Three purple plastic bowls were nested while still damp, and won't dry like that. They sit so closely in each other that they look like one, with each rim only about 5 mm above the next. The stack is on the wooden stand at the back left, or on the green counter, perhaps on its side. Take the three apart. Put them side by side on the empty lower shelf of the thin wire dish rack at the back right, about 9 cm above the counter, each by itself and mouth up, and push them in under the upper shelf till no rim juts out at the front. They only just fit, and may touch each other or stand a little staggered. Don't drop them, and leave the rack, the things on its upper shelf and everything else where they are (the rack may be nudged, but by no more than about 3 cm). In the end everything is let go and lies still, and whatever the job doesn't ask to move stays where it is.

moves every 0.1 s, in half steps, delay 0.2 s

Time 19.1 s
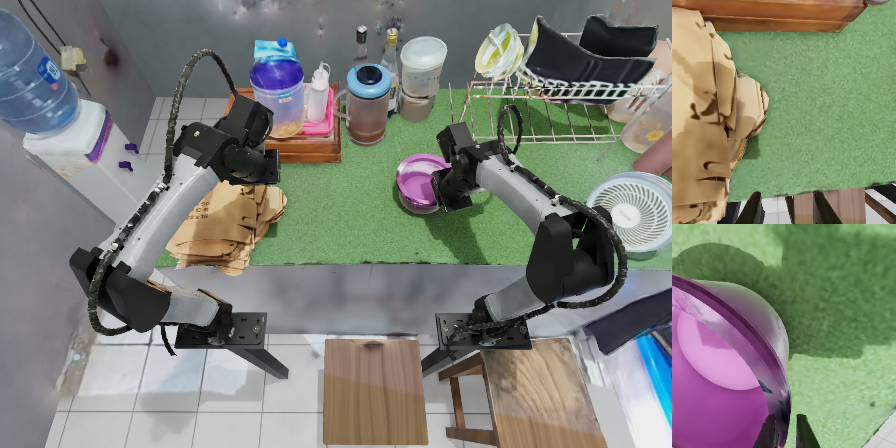C562 R558703372494597522526522406013 L458668369513589544599487497030

R499500508
R499492508
R498486506
R498480504
R500474500
R500474502
R500474502
R500474504
R500474504
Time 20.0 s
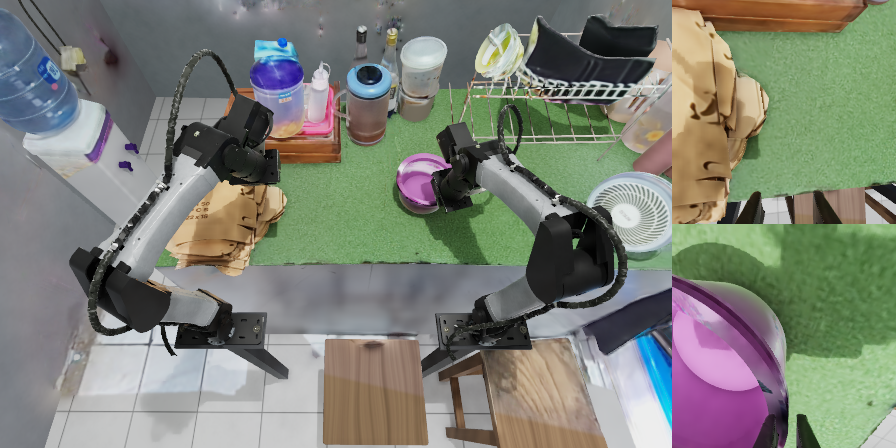C562 R559703371494598521526522406013 L458668369513589544599487497030

R500474504
R500474504
R499474508506500502500
R497474514510500503500
R495476518512500503500
R497484514508500503500
R497492512506500502500
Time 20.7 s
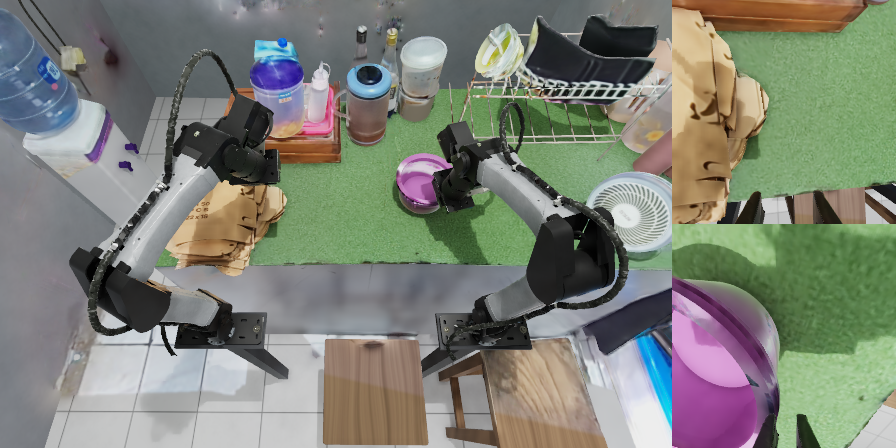C562 R559701370495598520526521406013 L458668369513589544599487497030

R497498510
R496502506
R498502504
R500502504
hold
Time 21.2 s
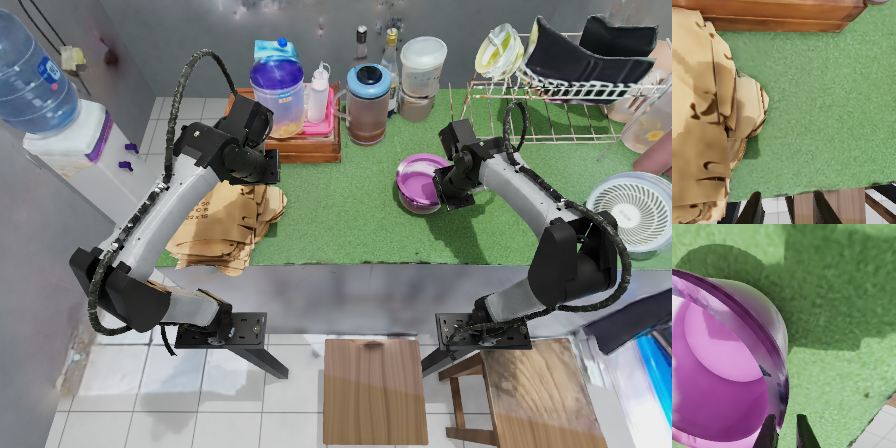C562 R559699371494597522526523406013 L458668369513589544599487497030

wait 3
R500504498
R500504498
hold
R502504498
R500510502
R498516506
R499522510
R499526510
R498524506
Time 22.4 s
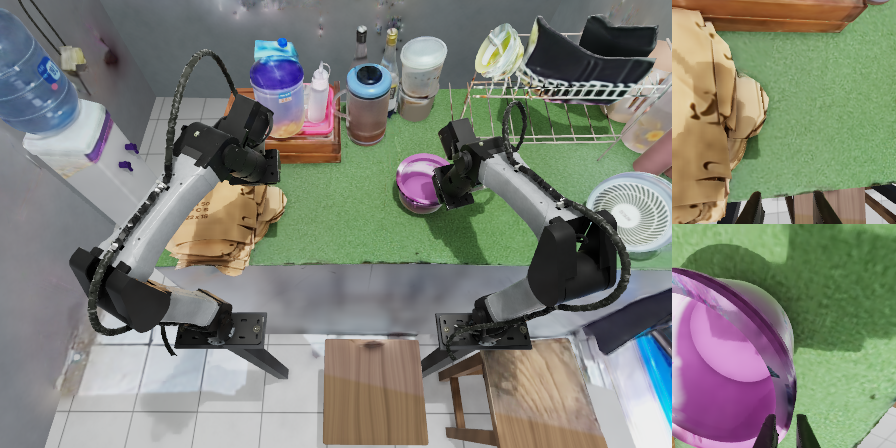C562 R558700373494597523526524406013 L458668369513589544599487497030

R498520502
R500516498
R502514496
R504514494
R504514494
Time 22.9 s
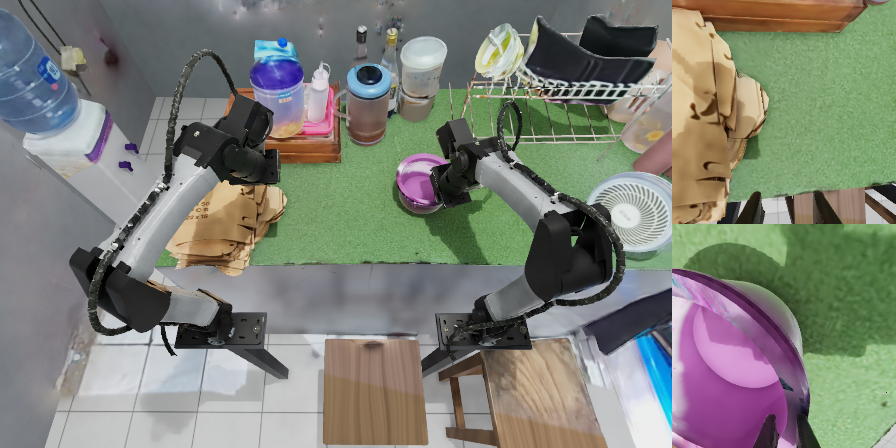C562 R558702374493597524526525407013 L458668369513589544599487497030

R502512494
R502506496
hold
hold
hold
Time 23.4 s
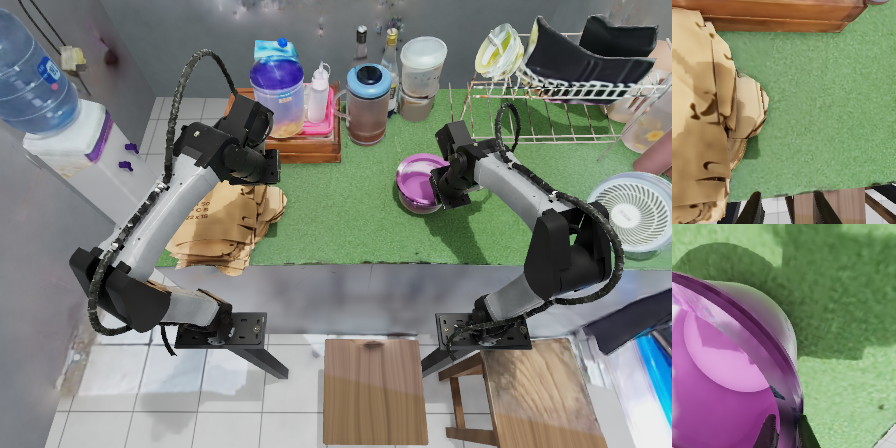C562 R558703373494597522526523406013 L458668369513589544599487497030

hold
R500500500500500500495
R500500500500500500495
R500500500500500500494
R500500498498500500495
R500500498498500500495
R500500498498500500496
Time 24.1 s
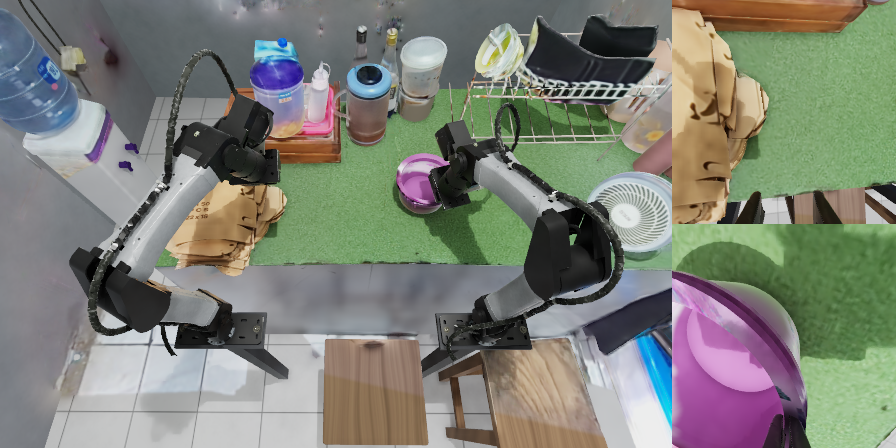C562 R558703374494597523526524406005 L458668369513589544599487497030

hold
R500500498498500500504
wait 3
R500486498
R500472498
R500444498
R498420502
R498392504
R498376502
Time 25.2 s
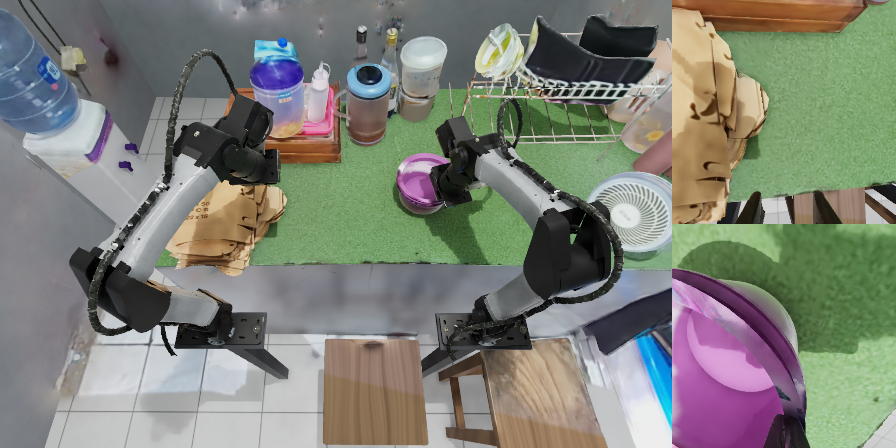C562 R558698374494598521526522406005 L458668369513589544599487497030

R526392498502504502500
R554418494500508500500
R600460490496516500500
R624478494498520500500
R633482503504520500500
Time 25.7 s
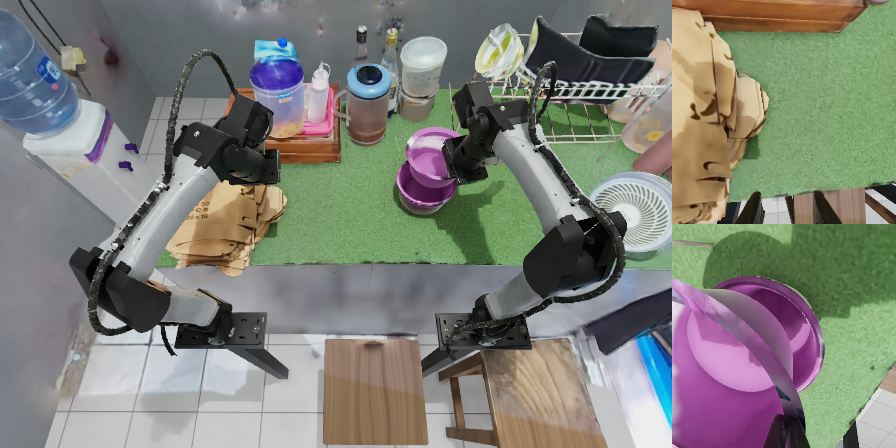C562 R565679375495597522521523405005 L458668369513589544599487497030

R629480510508516501500
R626478514510514501500
R626478520512512501500
R628482522512512499500
R628484522512512499500
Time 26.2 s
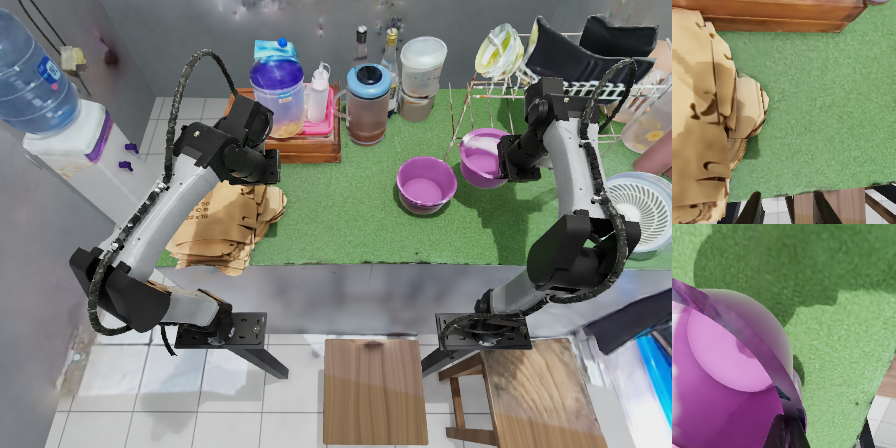C562 R597679375500598521500521402005 L458668369513589544599487497030

R630484524512514499500
R630482526512514499500
R632482525512514497500
R632482521512516497500
R620482518510514497500
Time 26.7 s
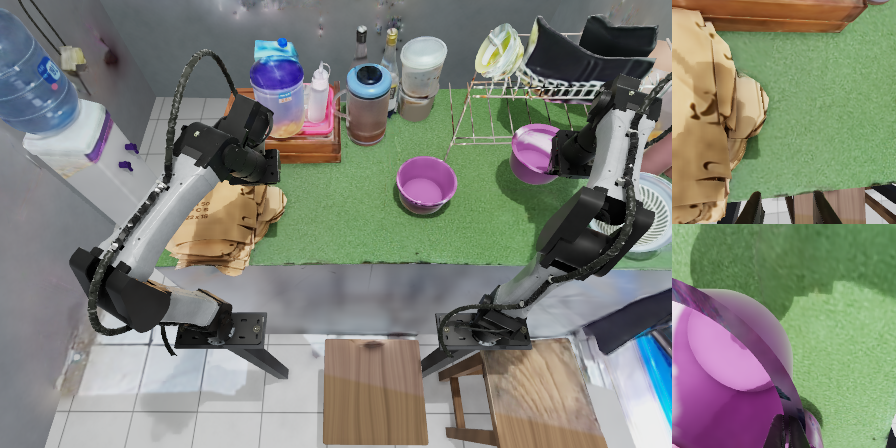C562 R623679377502598522486522403005 L458668369513589544599487497030

R606482518510512497500
R577484514508508497500
R553486512508506497500
R527486508508502497500
R513486509508500497500
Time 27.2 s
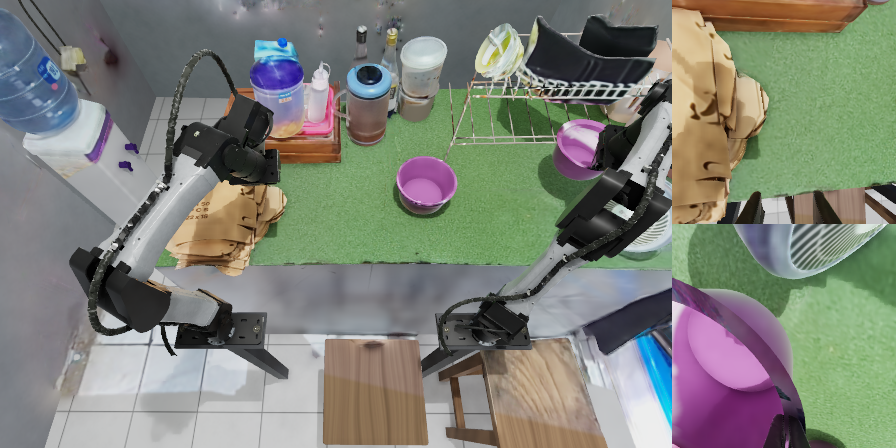C562 R644678379506597523476523406005 L458668369513589544599487497030

R509484509508498497500
R509484509508498497500
R509484511508500497500
R509486509508500497500
R509490509508500497500
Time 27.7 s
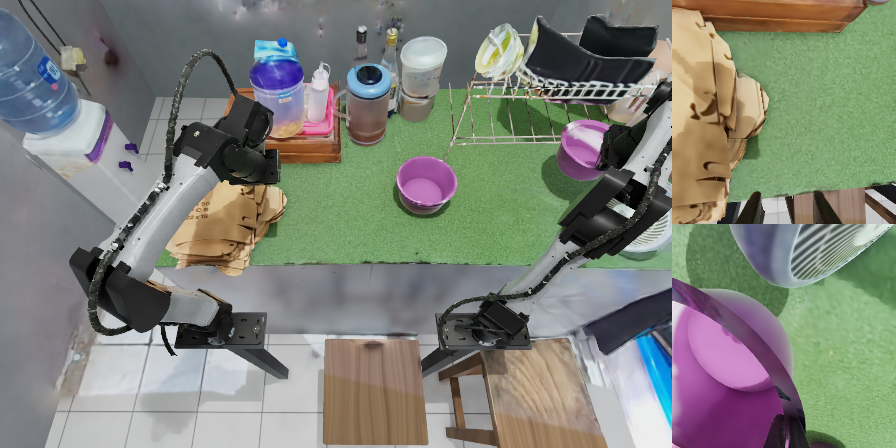C562 R644678379505597523476523406005 L458668369513589544599487497030

R506494505
R504496504
R504496504
R502496504
R502496504
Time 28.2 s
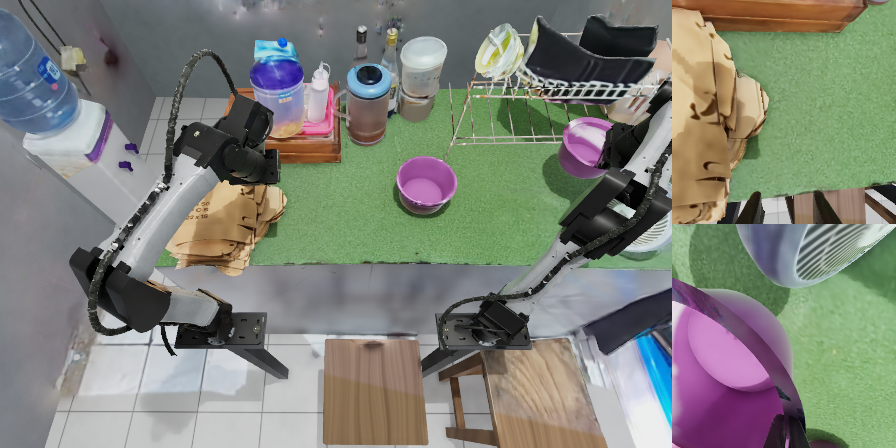C562 R645677379505597525476525406005 L458668369513589544599487497030

hold
hold
hold
hold
R505500510
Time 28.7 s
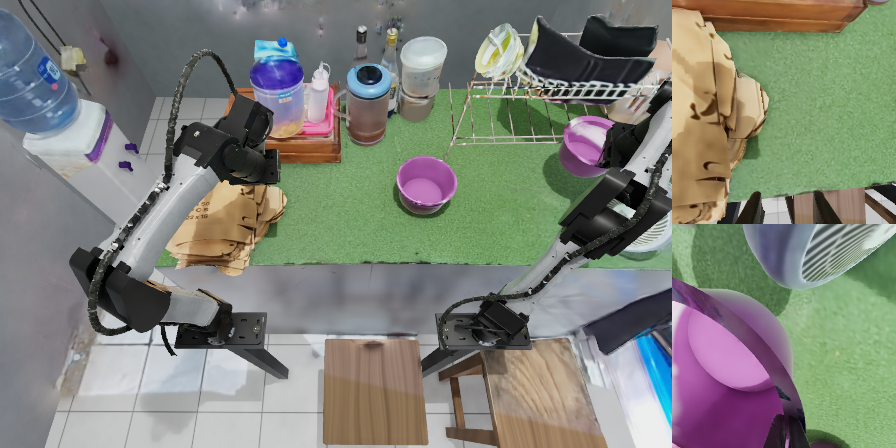C562 R645677380505597525476526406005 L458668369513589544599487497030

R510500521504500498500
R522502544506500498500
R527510560508500499500
R537518583512500499500
R536520593514500499500
R534520602518500499500
